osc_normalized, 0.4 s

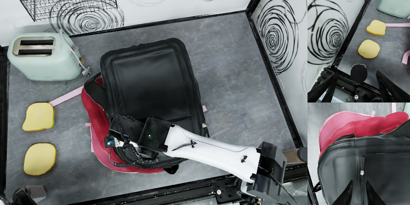R 230 15 154, 31 7 -95, 95 -1 31, 32. L 106 426 170, 63 28 -73, 39 -92 -3, 79. Camera 76 8 894, 32 -6 -95, -18 -98 0

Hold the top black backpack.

[0.000, 0.000, 0.000, 0.000, 0.000, 0.000, 0.34, 0.002, -0.006, -0.003, 0.002, -0.006, -0.007, -0.68]
